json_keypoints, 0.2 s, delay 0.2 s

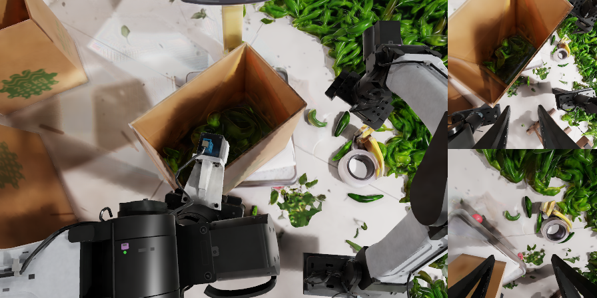R 376 -249 211, 12 -2 -99, -58 -81 -6, 90. L 111 35 419, 44 -13 -89, -14 -99 8, 44. Camera 52 -1 905, 28 6 -96, 7 -100 -4
{"right": {"points": [361.6, -247.3, 330.1, 408.1, -204.5, 214.1, 343.5, -293.8, 207.8]}, "left": {"points": [58.0, 51.2, 525.2, 106.9, 3.6, 421.5, 115.8, 66.6, 416.4]}}

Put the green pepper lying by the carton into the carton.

{"right": {"points": [401.1, -234.2, 271.0, 446.9, -200.0, 152.2, 367.2, -275.3, 150.3]}, "left": {"points": [37.8, 13.0, 472.6, 87.3, -32.1, 368.2, 94.9, 30.7, 363.9]}}
